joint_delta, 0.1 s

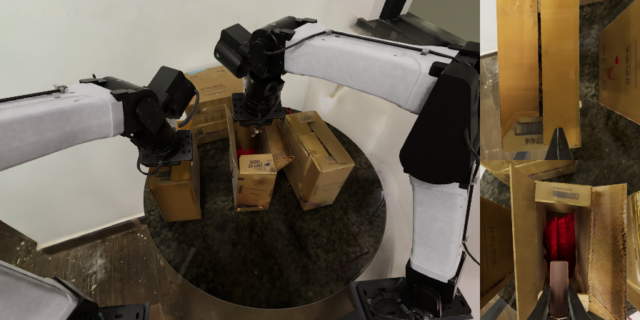R joints 42 117 111 -67 12 38, 368 -34 278, 35 3 -94, 2 -100 -3, 18. L joints -33 88 66 -48 -11 -31, 309 151 241, 39 -2 -92, 0 -100 2, 0. Camera -76 36 678, 64 -6 -76, -9 -100 0

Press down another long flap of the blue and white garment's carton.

R480587602417468495487 L522501566414504521500
